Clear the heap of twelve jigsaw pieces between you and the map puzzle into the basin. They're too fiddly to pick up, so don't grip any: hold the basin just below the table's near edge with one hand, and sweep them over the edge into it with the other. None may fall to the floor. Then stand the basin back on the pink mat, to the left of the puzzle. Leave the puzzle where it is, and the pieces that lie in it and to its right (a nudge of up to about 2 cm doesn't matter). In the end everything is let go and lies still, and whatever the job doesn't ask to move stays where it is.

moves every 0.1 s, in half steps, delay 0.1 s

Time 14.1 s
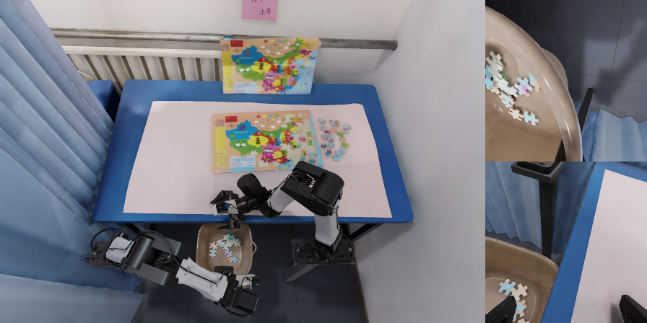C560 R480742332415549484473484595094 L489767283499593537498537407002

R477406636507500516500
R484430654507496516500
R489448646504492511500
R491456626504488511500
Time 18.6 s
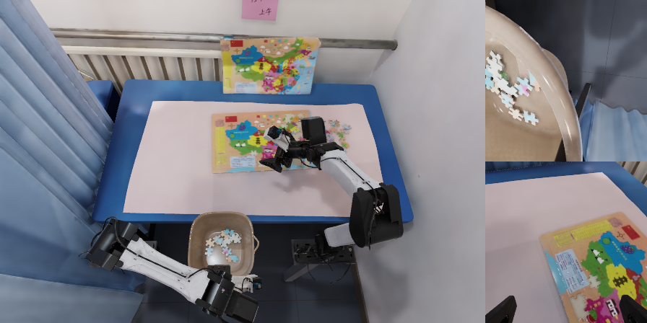C560 R524707377422555530533496594094 L483725283500594535501535406002

R507526495489506496500 L399490638503510505499
R505522497491506496500 L413494630502512498499
R506522499492506497500 L419494629503514494499
R504520499492504497500 L421494628505516495499
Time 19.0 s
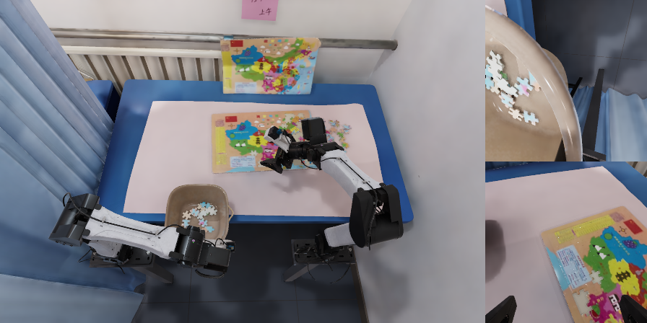C560 R525708377423556530534497594094 L465724306497594534501534406002

R502516498494502499500 L421494630505518497499
R500512500 L423496630507520497499
R500510500 L421498630506522499499
R500508502 L421500628504524499499
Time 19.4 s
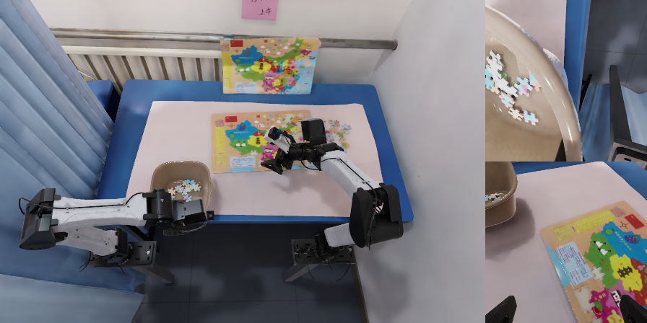C560 R525709376424558529535499594094 L448723328497594535503535406002

R500504502 L428500627502528498499
L434502626502530498499
L440502625503534496499
L452514615503534494499
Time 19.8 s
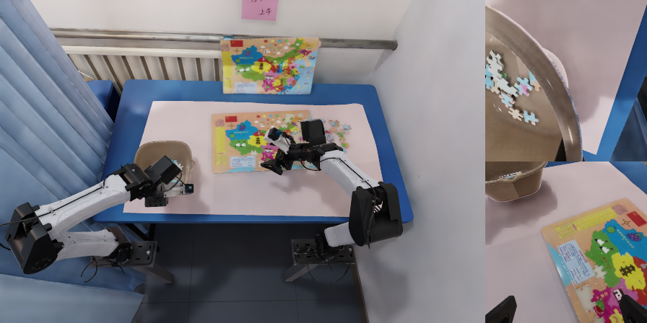C560 R525710376424558529535500594094 L431723348495594533503534406002

L463524609505532493499
L494536576508530491499
L517544550510526490499
L529540528510522490499
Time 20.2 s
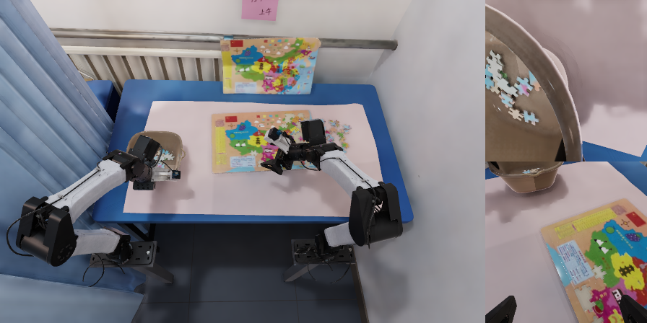C560 R525710376424558529535500594094 L423729360496595532496532405002

L529532518508514489499
L526518515508510489499
L523512508506508491499
L520510504501506492499
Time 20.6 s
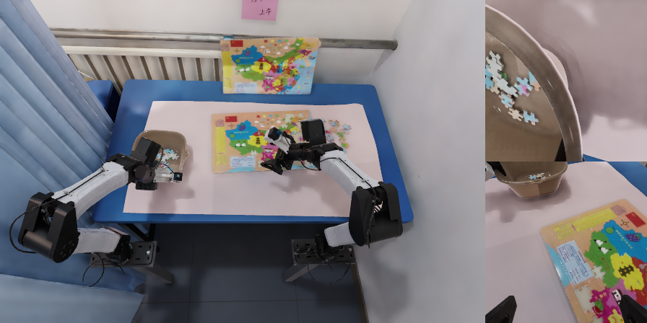C560 R525710376424558529535500594094 L424732362499594535492535406002

L518508501501506492499
L518508501501504492499
L518508501501504492499
L516508501501504494499
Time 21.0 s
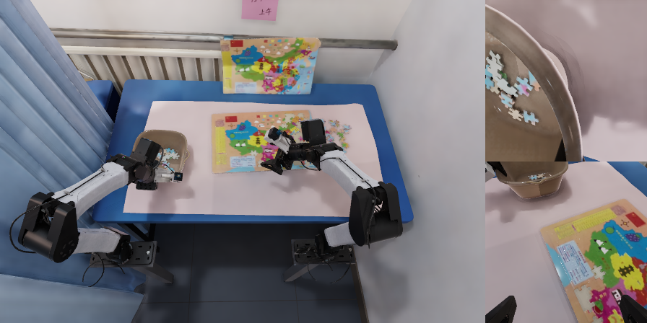C560 R525710376424558529535500594094 L425732362500593536492536407002

L513506498499504496499
L509506496
L503506494
L503504494
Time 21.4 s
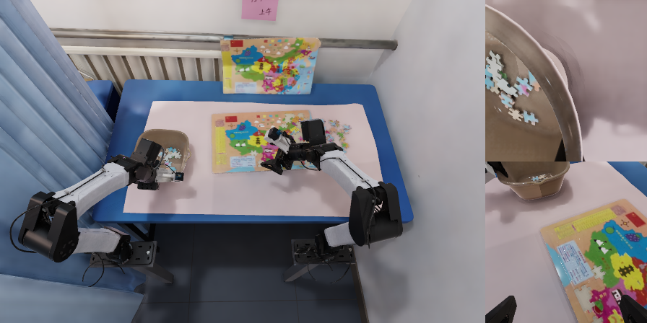C560 R525710376424558529535500594094 L426733363502593537492537407002

L503504494
L503504494
L503504494
L501504494
L501504494
L501504494496500499539
L501504494498500500539
L498502498500500500525
L491492504
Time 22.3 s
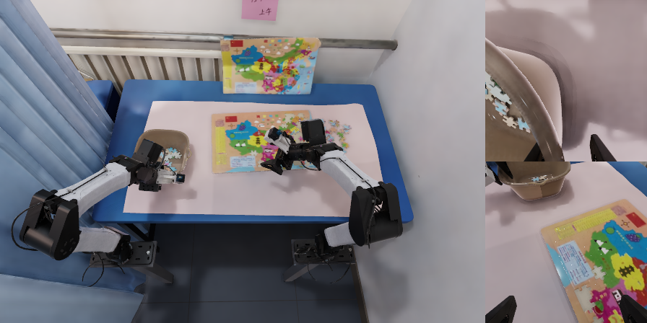C560 R525710376424558529535500594094 L427735361504594533490533406040

L490488510506496503500
L492486511506498503500
L492466501506498503500
L493446495506498503500
L491414480506498501507
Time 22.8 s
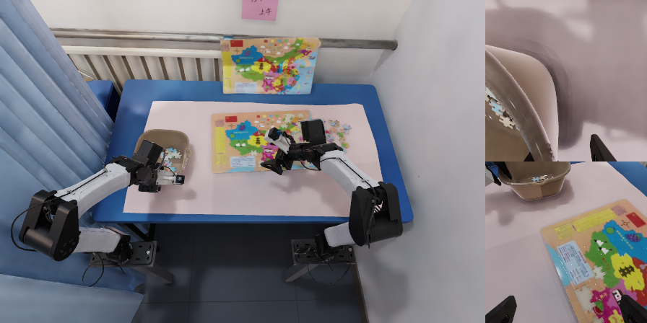C560 R525710376424558529535500594094 L426733360503594533490533406040

L489394470506498501507
L479390449502498502534
L466396433495496503531
L461422434493496505534
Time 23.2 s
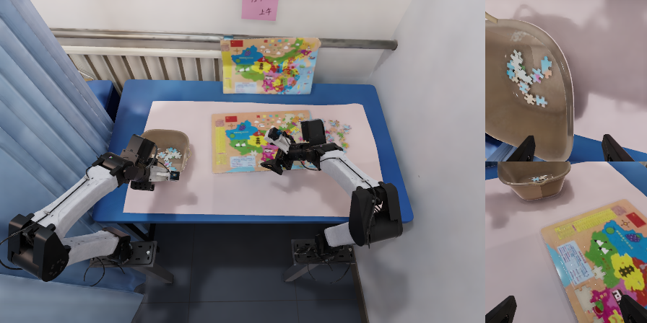C560 R525710376424558529535500594094 L425715356505592539490540409076

L463444438491496504519
L473472458489496506510
L482488476491498504500
L491494492495498503500
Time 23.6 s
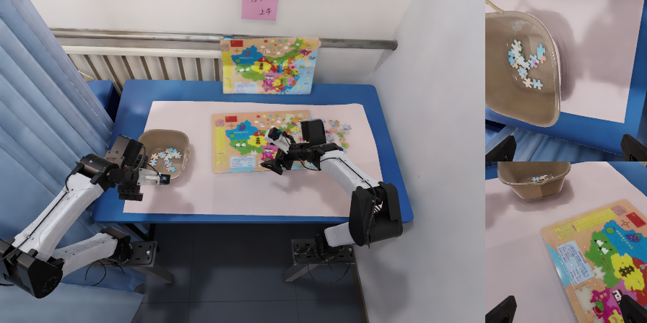C560 R525710376424558529535500594094 L422708348504593536490536407094

L494496499
L497494504
L497494506
L499494506
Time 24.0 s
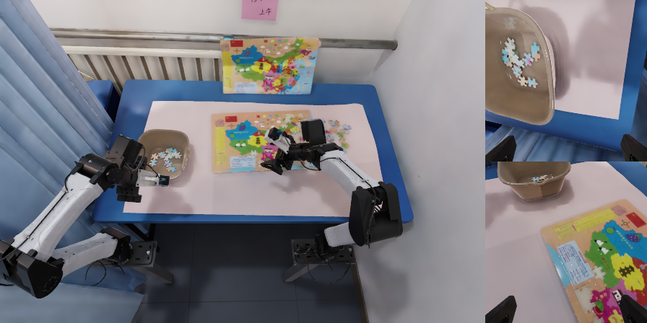C560 R525710376424558529535500594094 L421708348503594535490535407094

L499494506
L499498504
hold
hold
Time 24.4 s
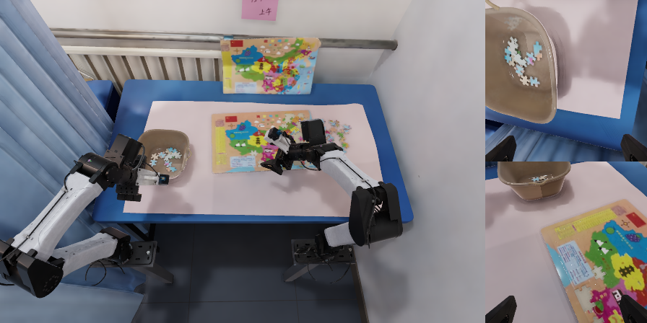C560 R525710376424558529535500594094 L421707348503593535490536407094

hold
hold
hold
hold
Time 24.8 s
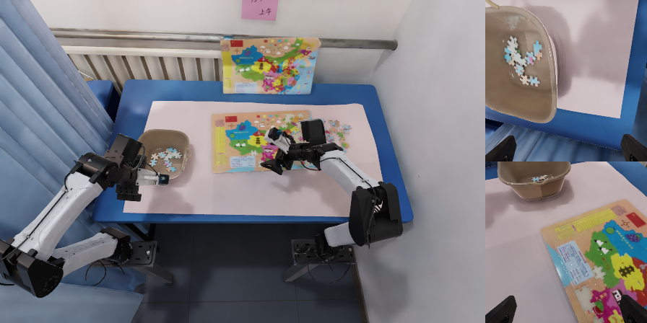C560 R525710376424558529535500594094 L421707348503593535490536407094

hold
hold
hold
hold
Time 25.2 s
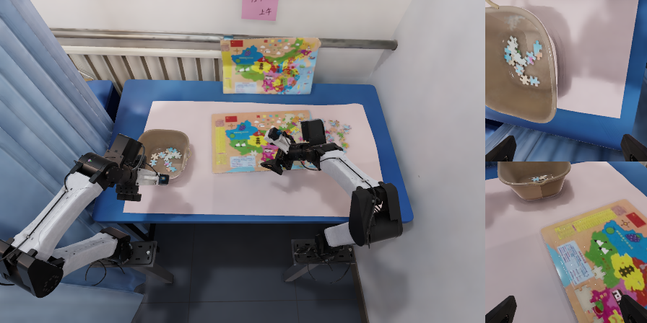C560 R525710376424558529535500594094 L421707348503593535490536407094

hold
hold
hold
hold
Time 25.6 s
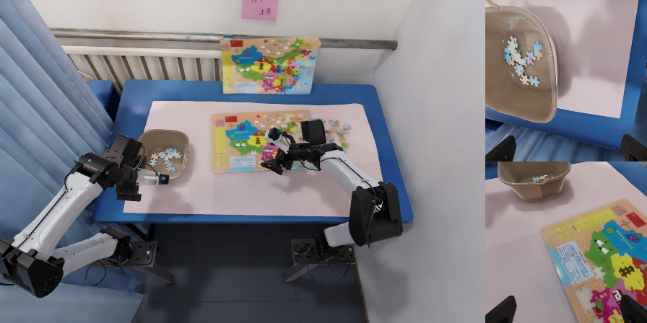C560 R525710376424558529535500594094 L421707348503593535490536407094

done
